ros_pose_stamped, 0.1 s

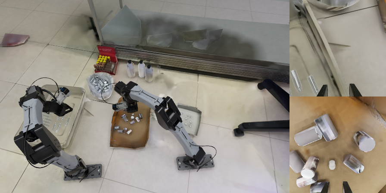R 336 23 57, 2 2 -100, 99 10 2, 18. L 323 379 165, 33 -38 -87, -57 -81 14, 29. Camera -143 -40 989, 52 -2 -85, -8 -100 -2
right_pose: {position: {x: 0.3364, y: 0.0232, z: 0.0568}, orientation: {x: -0.670, y: -0.743, z: -0.016, w: 0.001}}
right_gripper: {position: 0.0180}
left_pose: {position: {x: 0.3233, y: 0.3786, z: 0.1647}, orientation: {x: 0.926, y: -0.273, z: 0.219, w: 0.138}}
left_gripper: {position: 0.0290}

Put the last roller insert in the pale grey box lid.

right_pose: {position: {x: 0.3308, y: 0.0257, z: 0.0381}, orientation: {x: -0.672, y: -0.740, z: 0.000, w: -0.001}}
right_gripper: {position: 0.0174}
left_pose: {position: {x: 0.3235, y: 0.3788, z: 0.1645}, orientation: {x: 0.926, y: -0.273, z: 0.219, w: 0.138}}
